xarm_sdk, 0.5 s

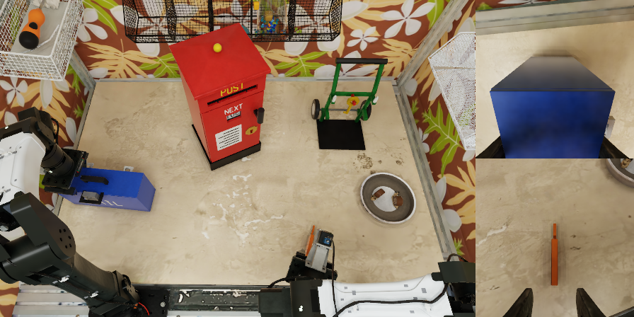R 108 -160 81, 63 -22 -74, -33 -95 0, 41. L 301 464 117, 1 8 -100, 99 -11 0, 72. Camera -5 10 855, 45 2 -89, 1 -100 -2
right.set_servo_cartesian([108.4, -160.3, 80.8, -179.7, -42.0, -19.3])
right.set_gripper_position(376)
left.set_servo_cartesian([301.4, 464.3, 116.8, 180.0, -4.6, 83.8])
left.set_gripper_position(662)

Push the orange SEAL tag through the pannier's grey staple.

right.set_servo_cartesian([108.4, -160.5, 80.9, -179.7, -42.0, -19.3])
right.set_gripper_position(371)
left.set_servo_cartesian([299.9, 414.4, 150.9, 179.6, -4.8, 83.3])
left.set_gripper_position(281)
